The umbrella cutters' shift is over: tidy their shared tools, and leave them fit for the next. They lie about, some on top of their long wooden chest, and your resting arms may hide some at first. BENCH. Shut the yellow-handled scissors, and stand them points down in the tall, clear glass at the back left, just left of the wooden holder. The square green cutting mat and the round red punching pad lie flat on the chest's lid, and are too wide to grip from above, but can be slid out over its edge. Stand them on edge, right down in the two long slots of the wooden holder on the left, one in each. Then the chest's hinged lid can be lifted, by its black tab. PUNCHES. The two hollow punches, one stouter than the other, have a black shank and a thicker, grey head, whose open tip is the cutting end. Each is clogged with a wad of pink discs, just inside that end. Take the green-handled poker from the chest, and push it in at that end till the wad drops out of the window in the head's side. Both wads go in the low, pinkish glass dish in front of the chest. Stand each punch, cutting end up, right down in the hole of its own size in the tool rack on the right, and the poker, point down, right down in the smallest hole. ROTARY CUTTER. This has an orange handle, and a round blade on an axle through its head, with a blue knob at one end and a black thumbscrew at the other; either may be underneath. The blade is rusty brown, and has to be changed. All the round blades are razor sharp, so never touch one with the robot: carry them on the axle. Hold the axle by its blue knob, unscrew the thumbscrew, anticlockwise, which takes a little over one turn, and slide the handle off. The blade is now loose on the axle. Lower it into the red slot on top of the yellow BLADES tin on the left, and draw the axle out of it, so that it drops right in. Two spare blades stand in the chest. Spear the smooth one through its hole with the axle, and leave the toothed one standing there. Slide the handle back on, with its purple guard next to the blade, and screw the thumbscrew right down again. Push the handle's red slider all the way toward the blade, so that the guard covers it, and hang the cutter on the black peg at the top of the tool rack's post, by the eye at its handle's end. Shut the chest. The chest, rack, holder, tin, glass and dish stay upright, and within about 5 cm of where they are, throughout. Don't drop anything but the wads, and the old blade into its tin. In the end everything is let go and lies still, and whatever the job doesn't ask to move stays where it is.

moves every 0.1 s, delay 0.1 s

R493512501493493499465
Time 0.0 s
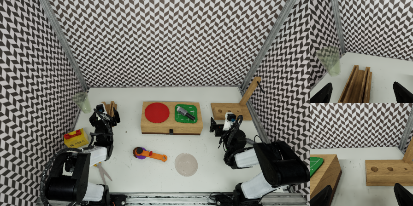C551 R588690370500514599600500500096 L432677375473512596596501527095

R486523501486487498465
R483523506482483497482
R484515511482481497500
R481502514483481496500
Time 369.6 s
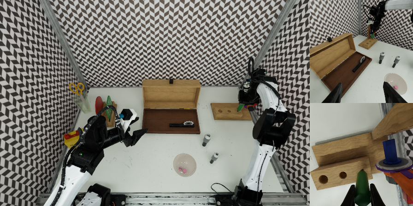C551 R626692396506596528597500478022 L487646334579526556558501419064

R499490499
R499490499
R499489499
R500489499
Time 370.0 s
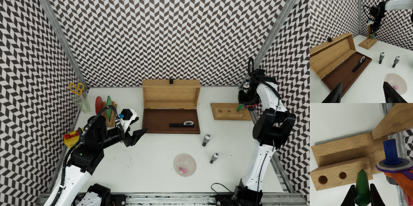C551 R626692396507596528597500478022 L487646334579526556558501419064

R500489499
R500490499
R500490499
R500492500
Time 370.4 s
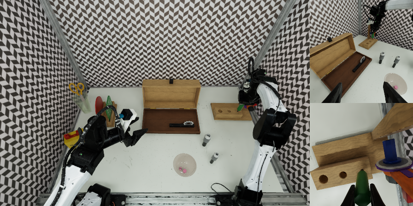C551 R626691395507596529597500478022 L487646334579526556558501419064

R500496501
R500500502
R501501502
R501501502
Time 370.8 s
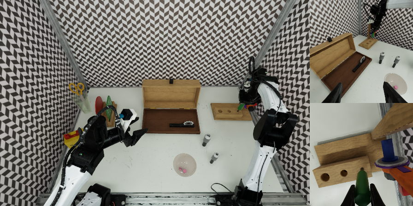C551 R626689395507595529597499478022 L487646334579526556558501419064

R501501502
R501501502
R501501502
R501501502
R501501502
R500501502
R501501502
R501502504
R501503506502500500490
R501506506
R501511506
R501515506
R501517506
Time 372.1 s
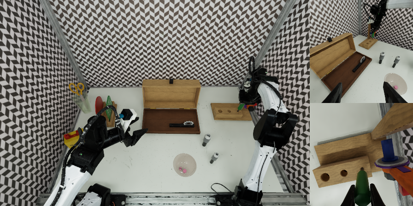C551 R626690395507595529597499478022 L487646334579526556558501419064

R500517505
R500517504501500500490
R500514503
R500511502500500501490
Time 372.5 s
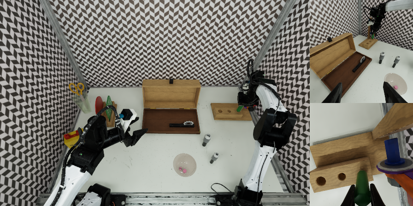C551 R626694395507595529597499478022 L487646334579526556558501419064

R499509502
R499508502
R499508502
R499508502
R499508502
R499508502
R499507502
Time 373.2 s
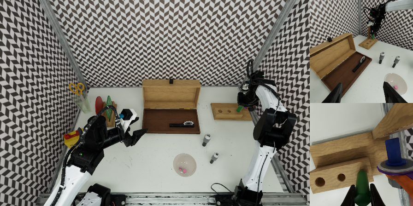C551 R626695395507595529597499478022 L487646334579526556558501419064

R499506501
R500504501
R500503501
R500502501
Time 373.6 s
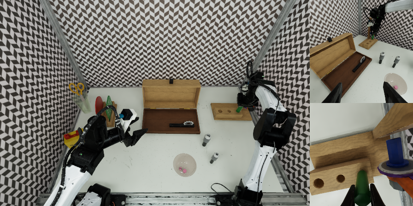C551 R626696395507595529597499478022 L487646334579526556558501419064

R500502501
R500502501
R500502501
R500502501
R500502501
R500502501
R500502501
R500502501
R500502501
R499502501500500500515
R500502501500500500515
R500502501500500500513
R501496504503500499500
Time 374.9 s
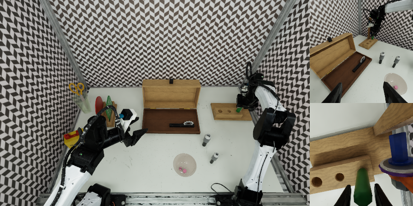C551 R625698393506597525597500478035 L487646334579526556558501419064

R502490507505500498500
R502488507505500498500
R502488506505500499500
R501489504504500499500
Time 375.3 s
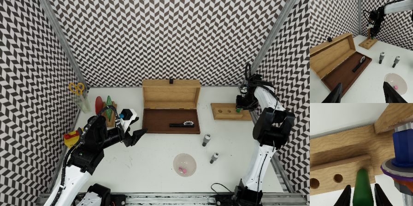C551 R626700394506597525597500478035 L487646334579526556558501419064

R500487500502500499500
R499486497
R499479494500499500500
R498473492
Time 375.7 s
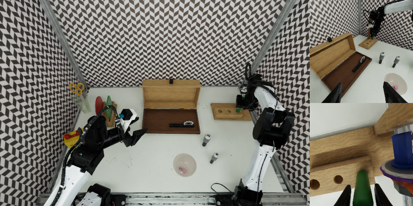C551 R626699394506597525597500478035 L487646334579526556558501419064

R496461490502497500500
R493453488504495499500
R485449481504490499500
R478449476505485500500
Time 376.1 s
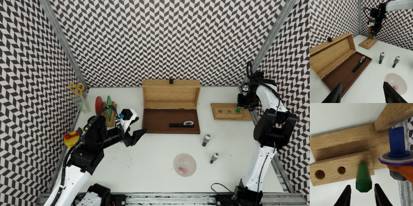C551 R624691391505596526598500481035 L487646334579526556558501419064

R467458467503477501500
R456470459500471501500
R447481452499466502500
R443486449499463502500
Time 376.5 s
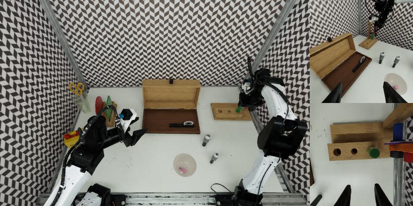C551 R614680380499596529600500503035 L487646334579526556558501419064

R444489445501461502500
R446490445503461503500
R449495443504461503500
R451498442504461503500
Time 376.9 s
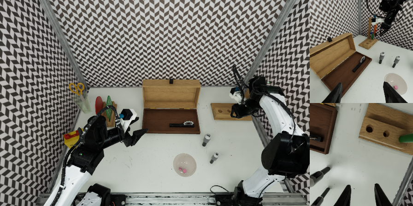C551 R600678364488595527594502535035 L487646334579526556558501419064

R454503441505461504500
R456506440505461504500
R460510439505462504500
R461512440505463505500
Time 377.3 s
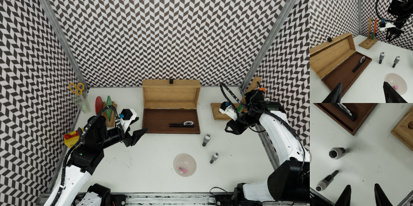C551 R587679345476594524575502566035 L487646334579526556558501419064

R467515443505467505500
R470517446504470505500
R476515455503476504500
R480513464502480504500
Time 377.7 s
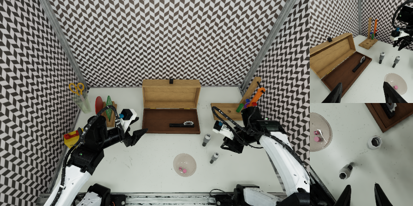C551 R578685327467592521551499586035 L487646334579526556558501419064

R486508475501486504500
R490507481499490503500
R492503488499493503500
R493502491498495503500
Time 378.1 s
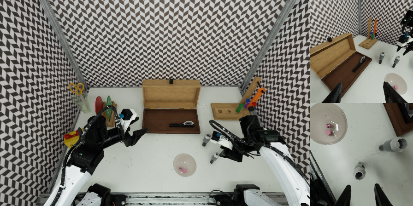C551 R575688320463591519539497592035 L487646334579526556558501419064

R494501492498497503500
R495500493498497502500
R495500493498498502500
R495500493498498502500
R496500494498498502500
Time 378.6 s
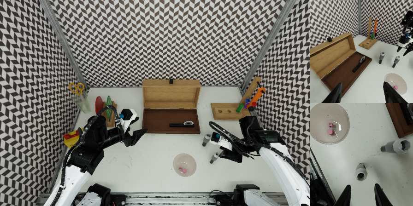C551 R574688320462591518538497593035 L487646334579526556558501419064

R497500495
R498501496
R499501498
hold
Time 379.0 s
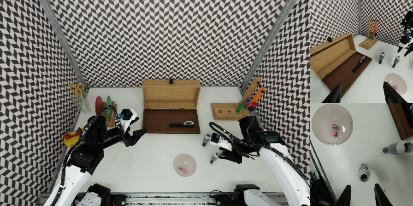C551 R573688319460590517537499593035 L487646334579526556558501419064

hold
hold
hold
R501500501500500500522
R501500502501500500522
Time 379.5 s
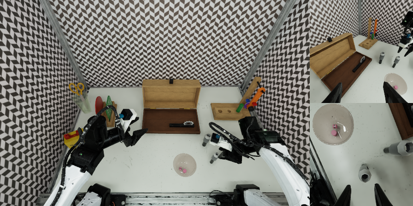C551 R573688319460590517536499593040 L487646334579526556558501419064

R500501506502501500512
R500502510504501500500
R499510511503501500500
R498517511
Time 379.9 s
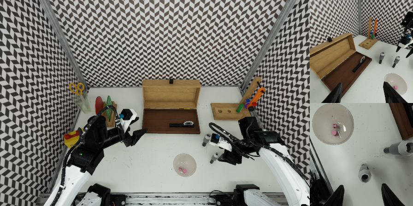C551 R573689319460590517536498593057 L487646334579526556558501419064

R497521509
R497521509
R498518509502502500500
R498516508501502500500
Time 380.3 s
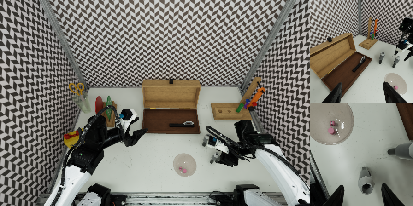C551 R572696319460590515535500594057 L487646334579526556558501419064

R499512506
R499509505501502500500
R500505505
R500502505
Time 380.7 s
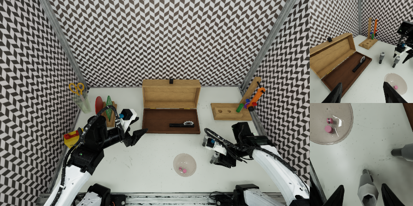C551 R571700319459590514535501594057 L487646334579526556558501419064

R501500505
R501500505
R501500504
R501500504
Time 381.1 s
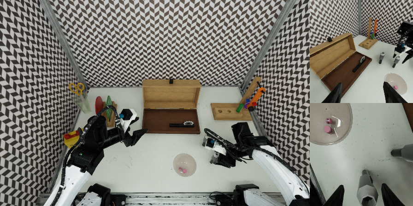C551 R571700319459590515535500594057 L487646334579526556558501419064

R501500503
R501500502
hold
hold
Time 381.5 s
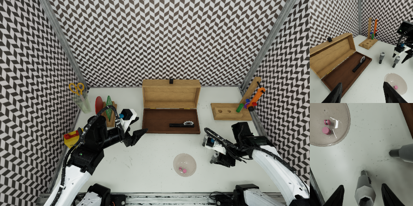C551 R571700320459590516536500593057 L487646334579526556558501419064

hold
R501500500500500499460
R501500500500500499460
R501500500500500499462
